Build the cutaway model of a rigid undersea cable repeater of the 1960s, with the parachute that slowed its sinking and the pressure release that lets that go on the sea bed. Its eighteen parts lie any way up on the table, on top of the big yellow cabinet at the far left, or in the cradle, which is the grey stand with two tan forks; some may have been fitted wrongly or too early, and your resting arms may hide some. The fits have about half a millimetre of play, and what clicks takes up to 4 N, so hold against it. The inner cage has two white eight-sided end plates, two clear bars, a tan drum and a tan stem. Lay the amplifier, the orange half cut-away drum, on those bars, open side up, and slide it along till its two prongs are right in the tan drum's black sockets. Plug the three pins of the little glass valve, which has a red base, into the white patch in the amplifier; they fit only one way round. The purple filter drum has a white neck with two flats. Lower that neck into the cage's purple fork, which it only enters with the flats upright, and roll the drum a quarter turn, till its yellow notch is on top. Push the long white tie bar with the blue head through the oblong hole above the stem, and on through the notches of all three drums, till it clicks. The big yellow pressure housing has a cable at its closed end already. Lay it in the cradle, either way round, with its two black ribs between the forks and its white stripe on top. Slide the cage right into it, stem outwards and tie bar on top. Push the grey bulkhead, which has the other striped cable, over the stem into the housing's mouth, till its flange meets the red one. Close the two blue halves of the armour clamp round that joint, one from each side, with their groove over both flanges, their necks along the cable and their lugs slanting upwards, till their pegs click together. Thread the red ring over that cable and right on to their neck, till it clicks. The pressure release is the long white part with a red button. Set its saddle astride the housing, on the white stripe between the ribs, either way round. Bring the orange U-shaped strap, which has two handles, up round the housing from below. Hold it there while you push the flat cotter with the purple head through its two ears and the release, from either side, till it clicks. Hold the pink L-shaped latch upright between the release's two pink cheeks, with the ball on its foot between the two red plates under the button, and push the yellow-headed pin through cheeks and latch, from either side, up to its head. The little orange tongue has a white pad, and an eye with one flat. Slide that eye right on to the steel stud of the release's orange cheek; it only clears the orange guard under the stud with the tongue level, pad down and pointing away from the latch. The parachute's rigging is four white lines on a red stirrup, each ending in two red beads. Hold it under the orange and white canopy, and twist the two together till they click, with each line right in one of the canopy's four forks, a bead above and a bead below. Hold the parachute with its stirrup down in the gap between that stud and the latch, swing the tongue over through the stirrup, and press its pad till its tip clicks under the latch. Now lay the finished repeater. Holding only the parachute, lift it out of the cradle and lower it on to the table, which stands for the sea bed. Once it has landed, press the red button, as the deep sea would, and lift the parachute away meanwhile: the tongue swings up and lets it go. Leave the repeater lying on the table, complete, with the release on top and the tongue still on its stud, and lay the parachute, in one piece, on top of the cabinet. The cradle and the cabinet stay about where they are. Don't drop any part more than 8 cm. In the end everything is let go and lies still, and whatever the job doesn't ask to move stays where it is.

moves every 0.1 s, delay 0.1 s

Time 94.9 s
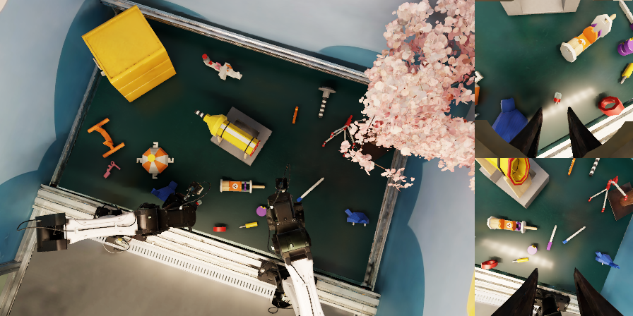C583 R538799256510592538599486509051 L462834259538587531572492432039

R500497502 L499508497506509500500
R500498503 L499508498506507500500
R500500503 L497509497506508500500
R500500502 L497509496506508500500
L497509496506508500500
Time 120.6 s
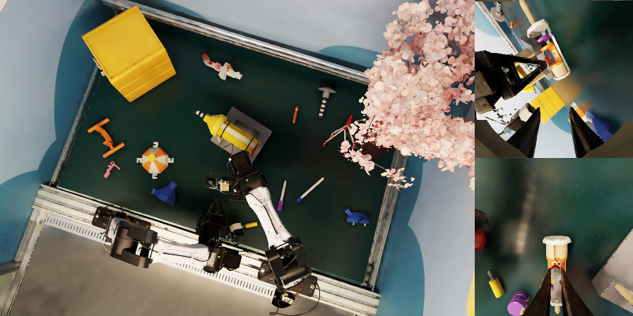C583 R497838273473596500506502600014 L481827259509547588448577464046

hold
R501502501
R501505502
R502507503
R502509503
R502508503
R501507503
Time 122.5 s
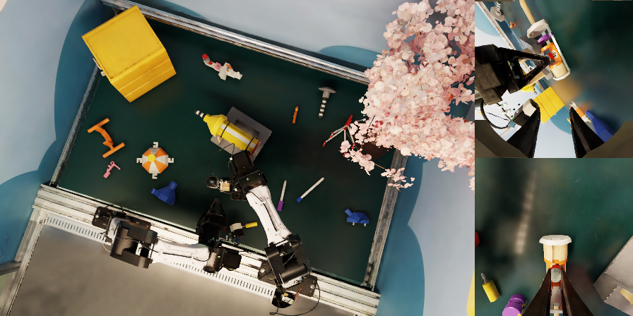C583 R497841274473596500506502600014 L481827259508547588448577463046

R498509499
R500509497498500499490
R501509496
R502507495498500498490
R503509494497500497490
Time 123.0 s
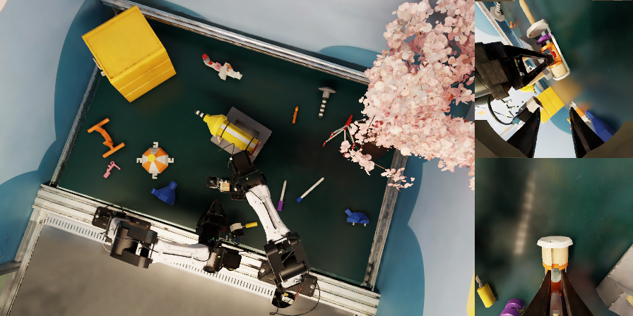C583 R497843274473596499506503600014 L481827259508547588448577463046

R504511492496500497490
R504512492496500497490
R504512492496500497490
R504512492496500497490
R504512492496500497490
R504512492497500497490
R504512492497500497490
R504512492496500497490
R504512492496500497490
R504511492496500497490
R504512492496500497490
R504512492496500497490
R502506496498500498490
R500500500500500500490
R500500500500500500522
R500500500500500500522
R500501500500500500518
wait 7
R504489500 L505500499497496495500
R507478500 L511500497493491490500
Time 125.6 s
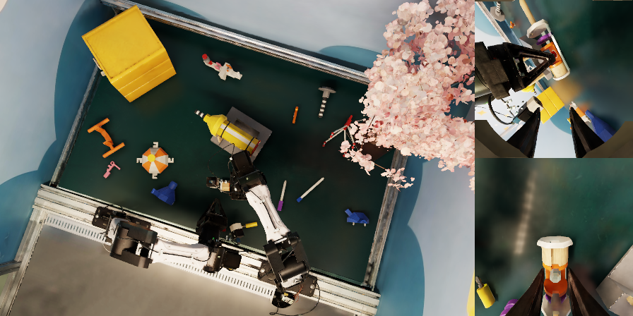C583 R497843274473596499506503600035 L481827259508548588449577463046

R512465505501504500500 L515500496491489486505
R515452510503507500500 L518500496490487485505
R514450510505508500500 L513506497492488489500
R519448509506510500500 L510509497492489492500
R523449507505513499500 L510510497492489492500
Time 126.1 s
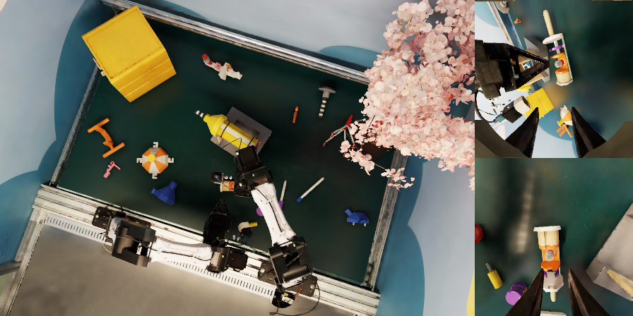C583 R502835277474596500511503599035 L486825257508555583468581450050

R527451508505515498500 L511509497493489492500
R531453510505518497507 L514507497492487490500
R535455509506520497506 L514508497491486489500
R530462506505518497500 L511509498493488492500
R533464505506520497500 L511509498492487491500
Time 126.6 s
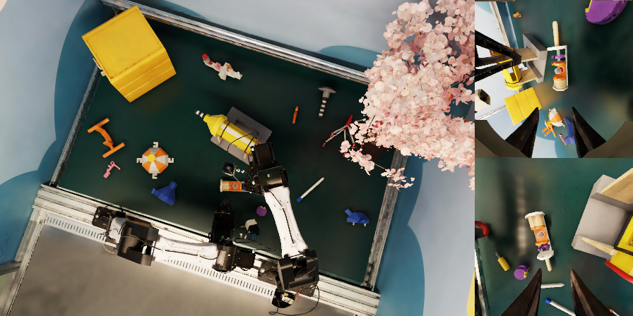C583 R511823280475596507527500596041 L490824256505561579485579440050

R534463506507521497500 L513509497491486491500
R529468506507518497500 L511509497493488493500
R532465507508519497505 L512509497493487492500
R534463505508520497505 L512510496492486491500
R528467504508517497500 L510511497493488493500
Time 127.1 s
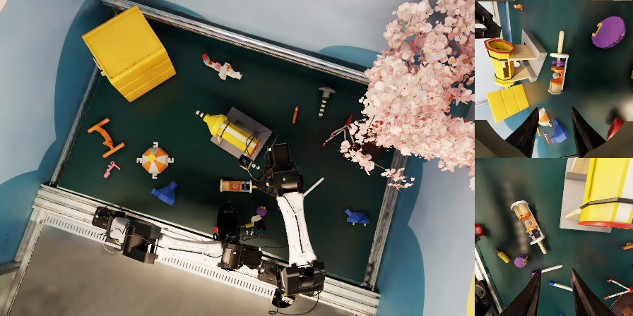C583 R524815282480597515549497587044 L495824255503568573507573432050

R532464503509519497500 L512511498492487492505
R534463501509521497500 L512511498492485491505
R528467501508517497500 L512511498493488493500
R533464500509520497500 L512512497493486492500
R534463498509521497500 L512513497492485492500
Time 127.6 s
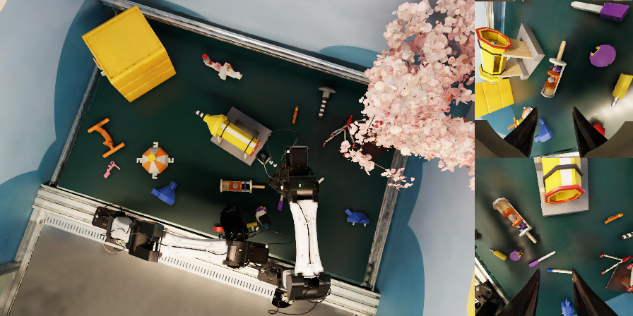C583 R535808282486596523566492575045 L499824254502575567527564428055

R528467498508517497500 L511513497493488494500
R532464496509519496500 L512513498492486493500
R533463494509521496500 L513514497491484492500
R527468495508518497500 L512513498493487494500
R532471493509520496500 L512515497493486493500
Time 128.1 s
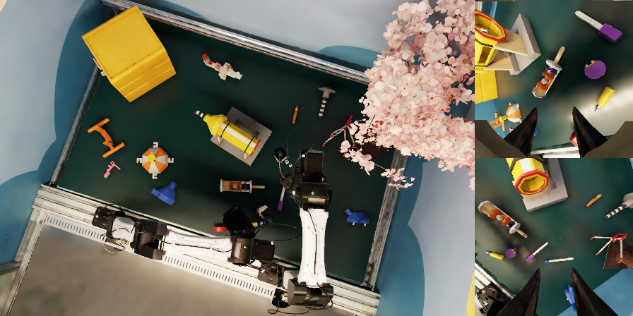C583 R546802281493596529580488559045 L503825253501580560546553428055

R533476490510521496500 L512516497492485493500
R539486486510525496500 L517517496490482491505
R542496484511527496500 L518518497489480490505
R530497491509520496500 L518519497489479490500
R518492500509512496500 L517520496489479490500
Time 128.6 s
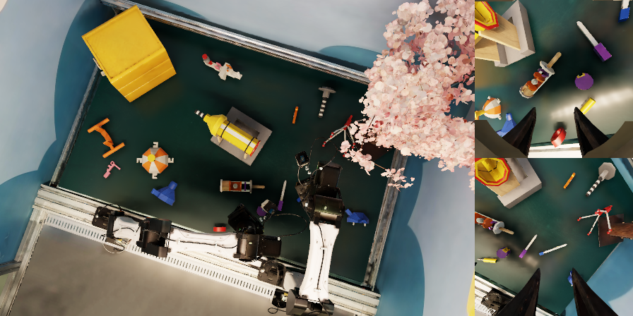C583 R559801275503594533592484536045 L508827252502586551565538434059

R509485507509506496500 L517521495489479490500
R506486506508504497500 L518522495488479490500
R505486503507504497500 L519521495488479490500
R505487502506504497500 L521521496488478490500
R504488501505503497500 L517519496491484493500
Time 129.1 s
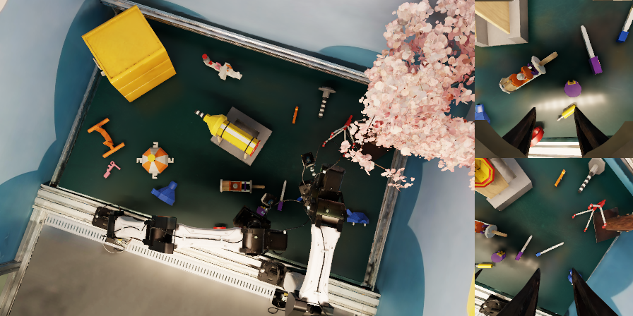C583 R562800275506593537594482530045 L513830251502592540584520450059

R503492501503502498500 L516519496491485494500
R501497502 L515518497492486495500
R500499502 L516517497492487494500
L512516499494490496500
L511517499494490497500
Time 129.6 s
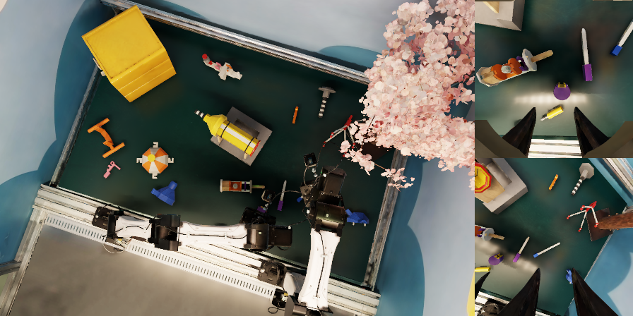C583 R563798275509591540594479527045 L517832249504595532593508464059

L513517499494490497500
L515518499493489496500
L514518499494489497500
L511517500495492498500
L509515500497495499500
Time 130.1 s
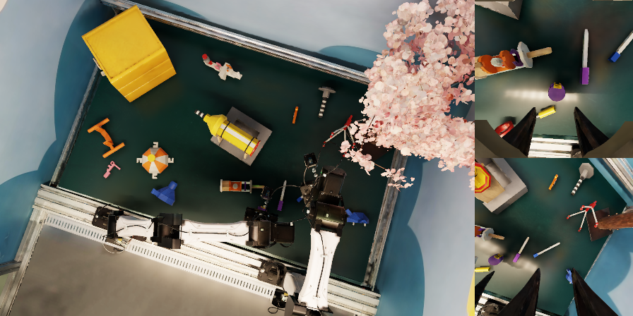C583 R563798275509591540594479526045 L520833249506596527597501475059

L506514500
L505514501
L505514501
L505514501
L505512501
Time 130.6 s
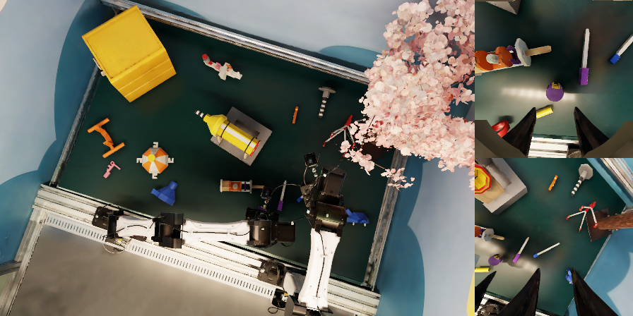C583 R563798275510591540594479526045 L520834249506597525598500478059

L505508501
L504502500
L503498500
L501497500
hold
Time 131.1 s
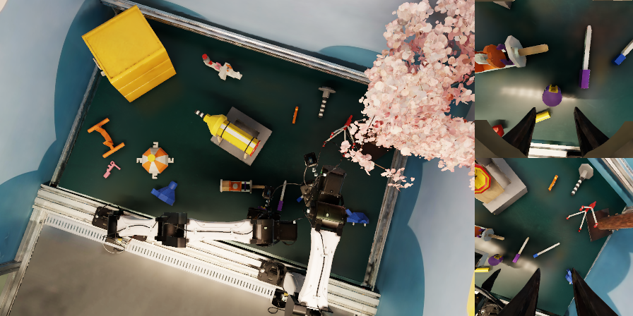C583 R563798276509591540594479526045 L522837249505597525598500479059

hold
L499507502500499500500
L498514504500497500500
L497515504
L496517505
L498514504
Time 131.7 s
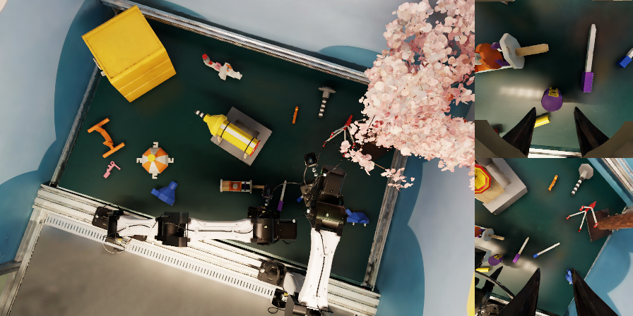C583 R563798276509591540594479526045 L522840250505597525598500480059

L497514504500498500500
L497513503
L497512503
L498508502
L497510502
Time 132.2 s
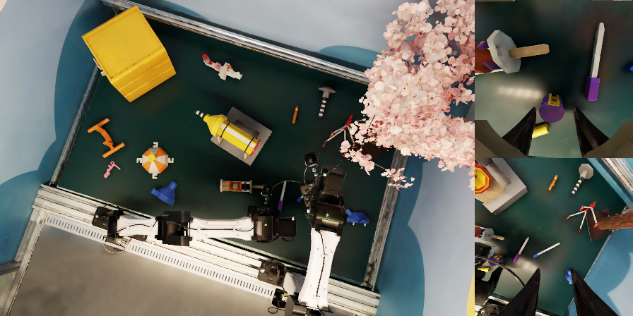C583 R563798276509591540594479526045 L522844251505597525598499482059

L497511503
L496511503
L495509502
L494509501
L494508500
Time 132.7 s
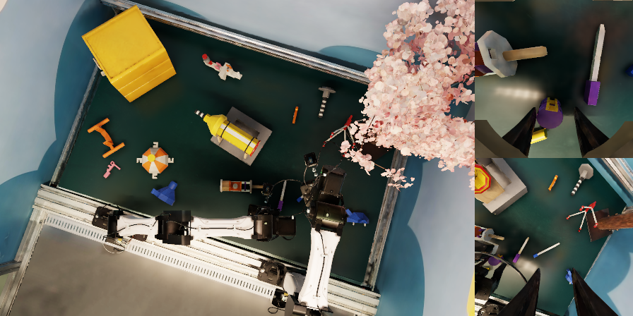C583 R563798276509591540594479526045 L523845252507597525598498483059

L494507500
L494507500
L494506500
L496503500
hold
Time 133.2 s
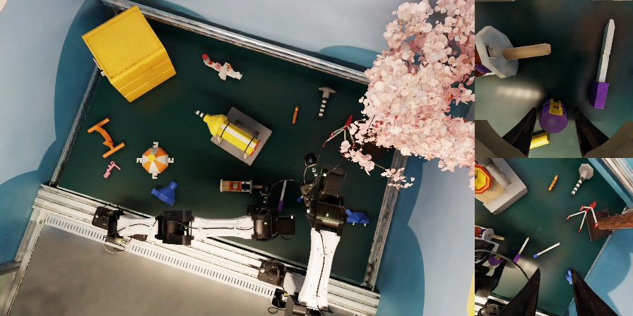C583 R563798276509591540594479526045 L521847252505597525598500483059

hold
hold
L501499500500501500460
L501499500500501500460
L501499500500500500460
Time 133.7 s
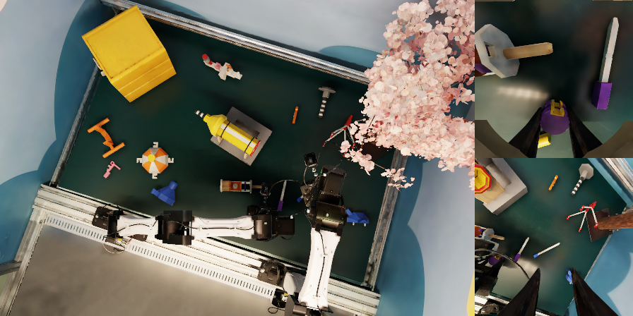C583 R563798275509591540594479526045 L521848252504597525598500483038

L501499500500500500465
L501499500500500500465
L501499500500500500465
hold
hold
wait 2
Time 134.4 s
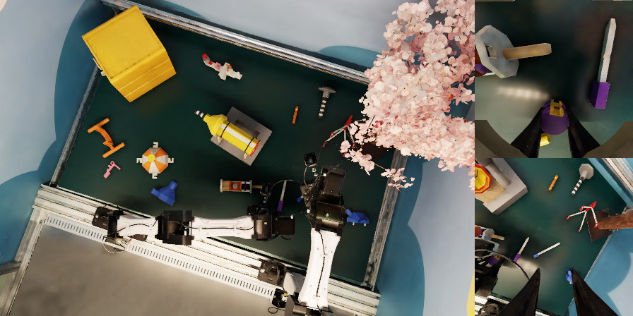C583 R563798275509591540594479527045 L522847252505597525598499483036

hold
L498502500
hold
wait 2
L500488500
L501476501500501499490
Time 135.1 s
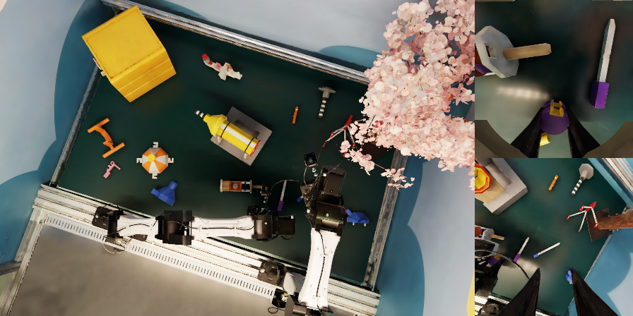C583 R563798275509591540594479527045 L522847252504597525598500483036

R499489495 L509467508499504493490
R498479490 L515463516499507487490
R492473493504503503500 L518460523499509481490
R485475496507507506500 L524451527500511474490
R479486503510511510500 L529444527503512470490
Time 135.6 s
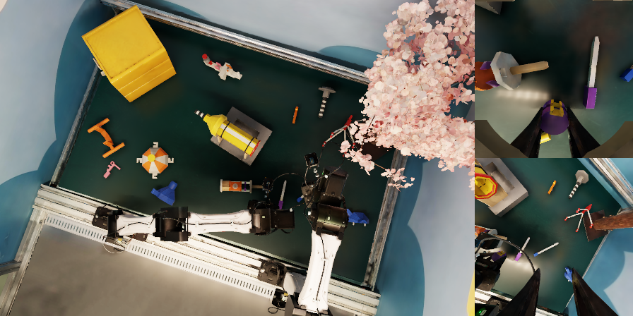C583 R562792275509590542594479525045 L523842257510597523597495478036

R477492510513514513500 L533442525504514468490
R478497517516516515500 L532444524507514468490
R479501521517516516500 L529445524508514468490
R479501523517516518500 L524445525510514469490
R478497524518516519500 L523442525512514468490
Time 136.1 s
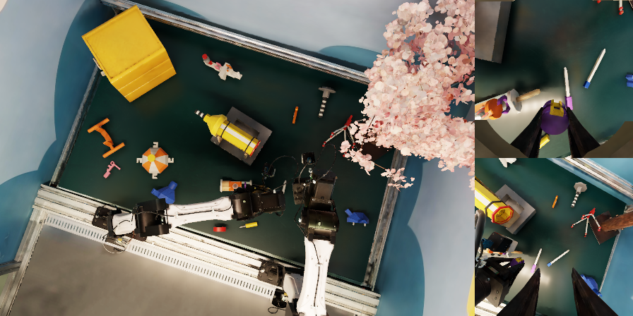C583 R553792278503586551599491510045 L527831268538590523589471465036

R478494523519516520500 L520441525514513467490
R476492522519515520500 L517440524516512467490
R476491520519514521500 L513440523517512467490
R475490520518513522500 L511439523519511467490
R476490518517513523500 L506440521521511467490
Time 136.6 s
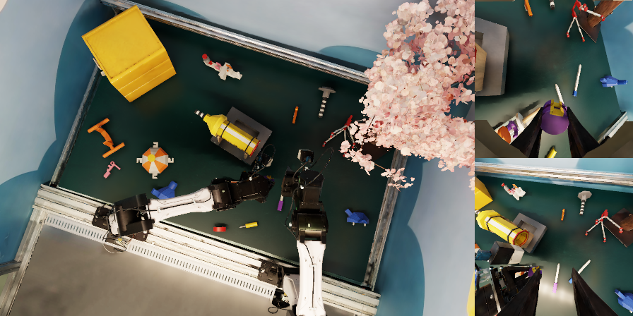C583 R544794284495576564599513493045 L526823278561575527575457450036

R475488517517512524500 L502440520522510467490
R475488514516511525500 L496441517523509468490
R475487512516510525500 L492440515524508468490
R475485510515509526500 L487438513526507468490
R474485509515509526500 L483437510527507468490
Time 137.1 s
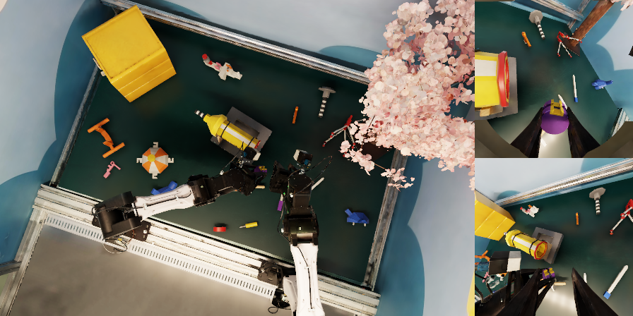C583 R534795288484565575590540485045 L520819285577554533560454435036

R475484507514508527500 L478435507528506468490
R475484505513507527500 L473434505529505469490
R476483503513506528500 L469432501530504469490
R476482502512505528500 L466431498530504470490
R483483501511504521500 L476436497525503474490
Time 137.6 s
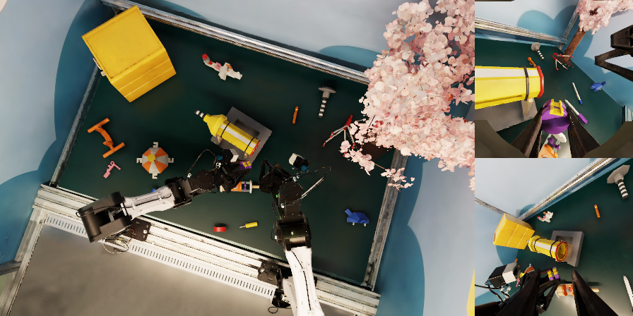C583 R524795289473551582573566482045 L507815289587530540549462422036

R484482500510503520500 L474437494525503475490
R484482498510503521500 L469438491525502475490
R486485497508502519500 L468445490523502478490
R484485495508501521500 L479449492518502481490
R482484494508501523500 L491451493514502483490
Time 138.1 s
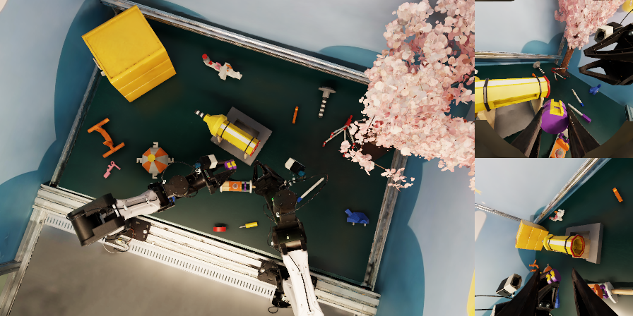C583 R517794288465540585555582484045 L496808288590509543544472414036

R479485490508500526500 L495458493510502486490
R478483488507499528500 L495464493508502488490
R480481487507499528500 L495467493507502489490
R481480486507498529500 L495468493507502489490
R482480484506497529500 L496471494506502490490
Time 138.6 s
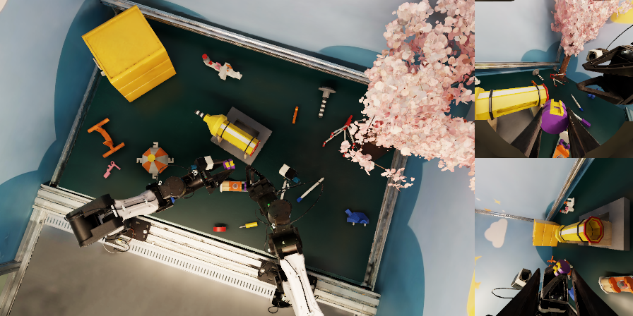C583 R509793284455527585530594486045 L495803288591502543542475413036

R482480483505497529500 L497479495504501492490
R482482482505496529500 L499488497503501495490
R482484482504495529500 L499495499
R487492489504496523500
R491496496505498517500
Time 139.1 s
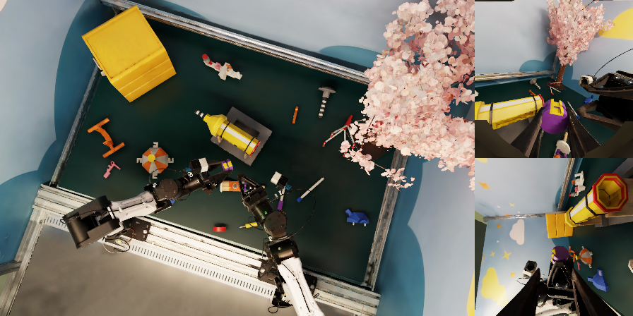C583 R501793278445514582503599485045 L494796287591492541538476411036

R494499501506499511500 L501503500
R496501502505500508500 L501504500
R497499500506500507500 L501504500
R498497499506500506500 L501503501
R498498499506500505500 L500504501
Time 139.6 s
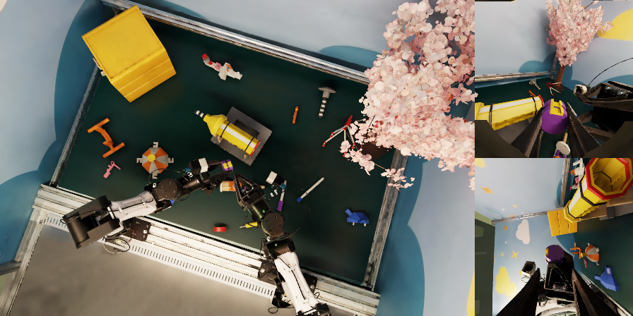C583 R498796279442507581490598485045 L494796287591491541538476411036

R498499499505500504500 L500503501
R498500499505500504500 L501503500
R499499498504500503500 L501503500
R500497497504500503500 L501503501
R500495496504500503500 L500503501
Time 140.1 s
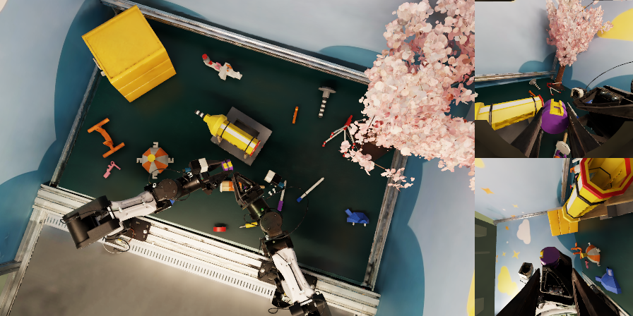C583 R497798280442505581488598485045 L494796287591491541538476411036

R501496496504500502500 L500503501
R501498496503500502500 L500503500
R501499496503500502500 L500502500
R501498497 L500502500
R500497498
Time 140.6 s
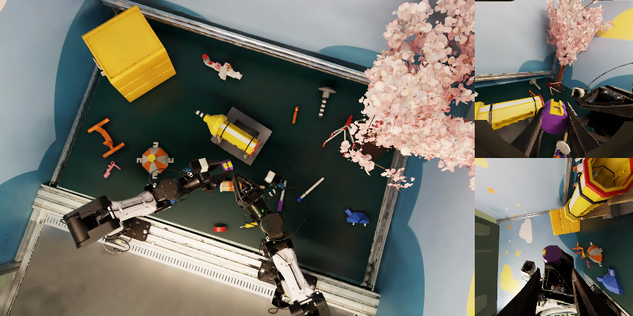C583 R497798279442502581487598488045 L494796287591492541538476411036

R500497499
hold
hold
hold
hold
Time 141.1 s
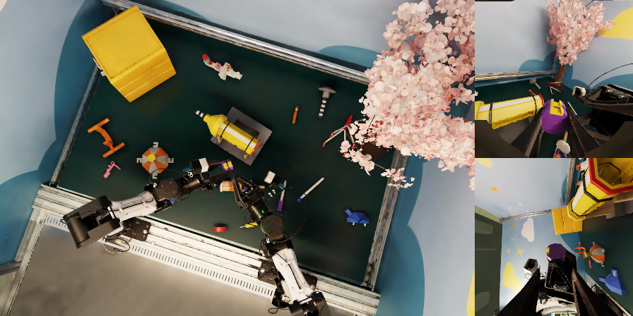C583 R497797279441500581485598490045 L494796287591492541538476411036

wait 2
R495501506499501500514
R490500511499500501514
R491499512500500501507
R492490515502501502500
R493482515505502503500
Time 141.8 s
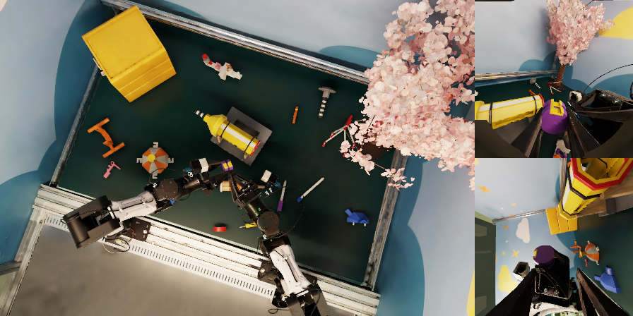C583 R495802280440505580487598485059 L494796287591492541538476411036

R493481515505502503500
R494484514504502502500
R494484513504501502500 L501499498
R495486511504501502500 L501499498
R495487511503501502500
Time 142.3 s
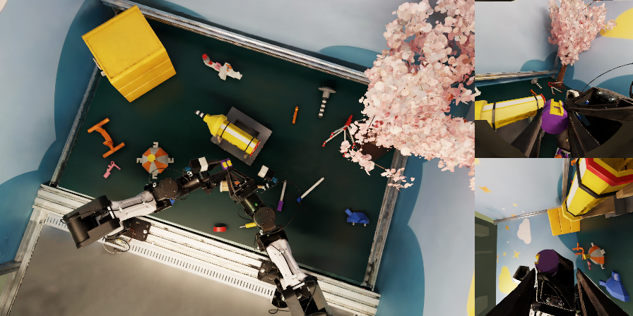C583 R492800284441503581486598486059 L494797288590492542539476411036

R495487511503501501500
R495487510503501501500
R497488508503501501500
R499490506
R500490506503501501500
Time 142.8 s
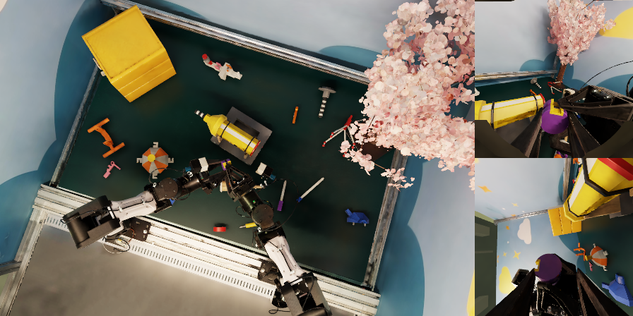C583 R491799285441502581485598487059 L494797287591493542539476411036

R499490506503501501500
R499490506503501501500
R500490505
R500493503
R501497501
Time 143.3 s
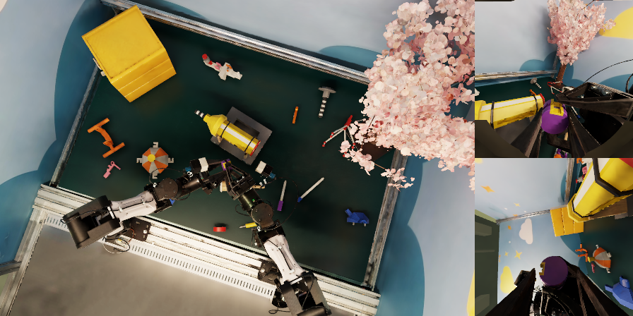C583 R490797287441500581484598489059 L494797287591493542539476411036

hold
hold
hold
R500500500500500500460
R500500500500500500460
R500500500500500500460
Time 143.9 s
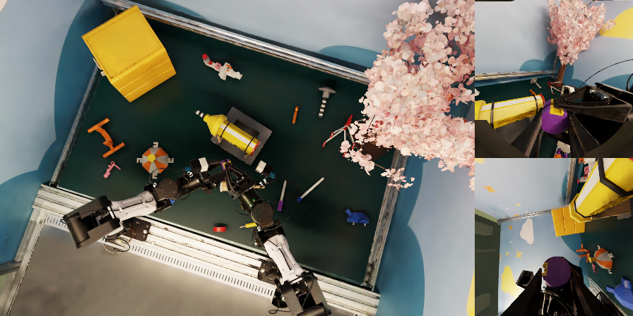C583 R490797287441500581484598489037 L494797287591492542539476411036

R500499500500500500465
R501499500500500500465
R500499500500500500465
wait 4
L500500500500500500514
L500500500500500500506
L500500500500500500505
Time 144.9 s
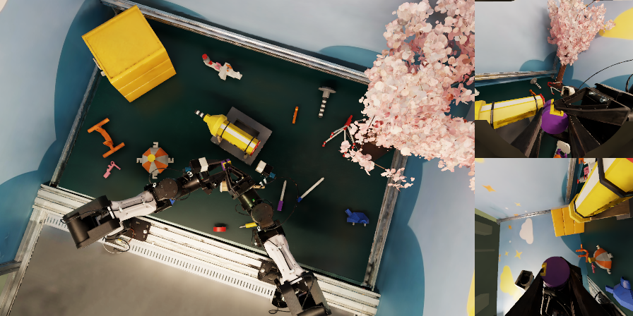C583 R490797287441500581485598489035 L494796287591492542539476411040

hold
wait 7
L494501498
L489501495
L485502494
L485502494
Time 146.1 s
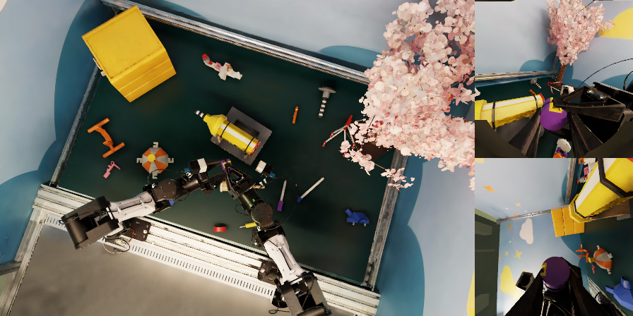C583 R490797287441500581485598489035 L492796286591492541539477411041

L488504495
L490505495
L490505495
L490504495
L490504495
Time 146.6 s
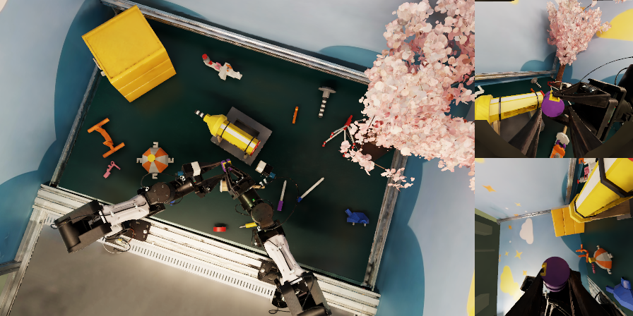C583 R490797287441500581485598489035 L488796284591491541539477411041

L493505496
L496506497
L498506499
L498506499
L498506499
L498506499
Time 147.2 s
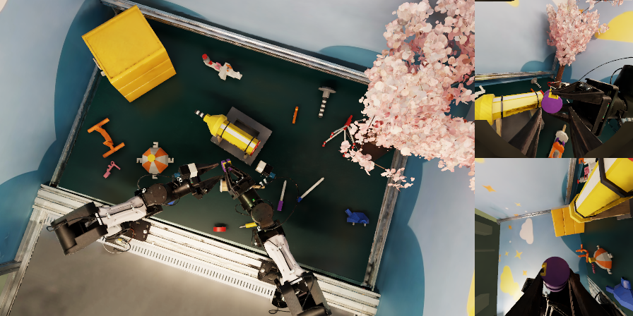C583 R490797287441500581485598489035 L487796283591491541538477411041

L499505499
L499503500
hold
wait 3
R497496508500501493490 L499487501
R494492515500501485490 L499475501
